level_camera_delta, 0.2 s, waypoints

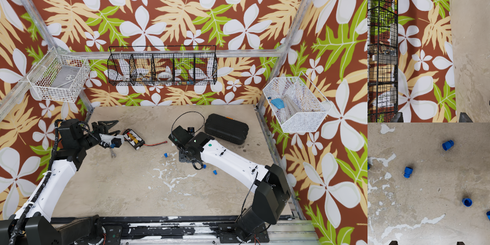R 24 710 405, -1 90 43, 100 1 0, 46. L -300 605 488, 56 31 77, -5 94 -34, 44. Camera 874, -1 76 65, 100 1 0

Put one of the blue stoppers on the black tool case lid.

R483529528499516499504 L500500500500500500501
